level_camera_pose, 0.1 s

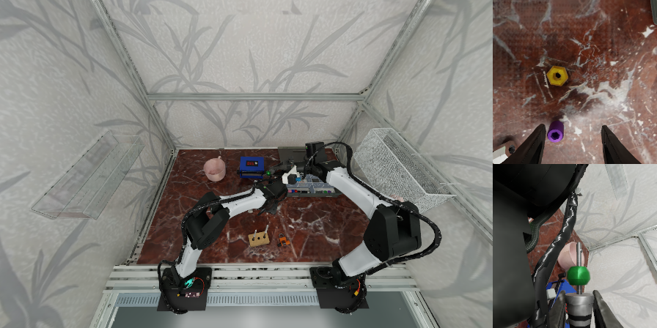R 110 541 403, -96 26 7, -19 -83 52, 24. L 101 763 337, 16 96 25, 95 -8 -31, 53. Camera 798, -1 77 63, 100 1 0
R528635351404526507481417552024 L525691334516596525595492469053

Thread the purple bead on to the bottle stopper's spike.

R528635351404526507482417553000 L520695333507597522596500472054
